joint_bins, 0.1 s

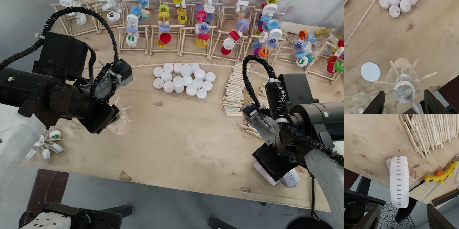R joints 13 80 68 -80 15 -30, 221 -223 152, 2 -26 -97, 68 -70 20, 66. L joints -5 76 65 -63 10 32, 272 178 159, 25 -20 -95, -61 -79 0, 53. Camera 105 4 700, 31 4 -95, 14 -99 0

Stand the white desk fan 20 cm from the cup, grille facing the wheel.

125 127 119 136 128 125 180 130 127 137 114 129 130 146
